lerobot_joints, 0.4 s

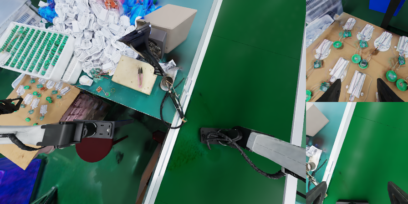R joints -12 78 98 -84 -7 -10, 276 -350 306, 44 3 -90, 0 -100 -3, 94. L joints 89 154 118 -40 47 75, 131 844 -39, 74 15 -66, 16 -99 -5, 56. Camera 74 4 442, 17 3 -99, 5 -100 -2
{"right_j1.pos": -12.4, "right_j2.pos": 77.8, "right_j3.pos": 97.6, "right_j4.pos": -84.3, "right_j5.pos": -6.7, "right_j6.pos": -10.2, "right_grip.pos": 100, "left_j1.pos": 89.3, "left_j2.pos": 154.3, "left_j3.pos": 117.8, "left_j4.pos": -39.6, "left_j5.pos": 47.2, "left_j6.pos": 75.0, "left_grip.pos": 59}

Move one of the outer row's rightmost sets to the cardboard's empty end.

{"right_j1.pos": -12.4, "right_j2.pos": 77.8, "right_j3.pos": 97.6, "right_j4.pos": -84.3, "right_j5.pos": -6.7, "right_j6.pos": -10.2, "right_grip.pos": 100, "left_j1.pos": 90.5, "left_j2.pos": 161.4, "left_j3.pos": 127.6, "left_j4.pos": -46.3, "left_j5.pos": 51.4, "left_j6.pos": 76.4, "left_grip.pos": 59}
